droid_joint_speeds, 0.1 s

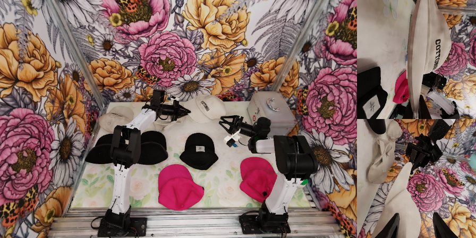R joints -2 109 48 68 -66 -94, 424 -165 195, 44 90 5, -18 4 98, 48. L joints -16 131 109 -15 63 -62, 497 3 184, 10 -96 -28, 12 -26 96, 6. Camera -133 58 866, 65 0 -76, -2 -100 -1

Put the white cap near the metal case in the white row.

[0.06, 0.06, 0.07, -0.03, -0.02, -0.02, 0.48, -0.01, 0.00, 0.01, 0.00, -0.01, -0.01, 1.00]
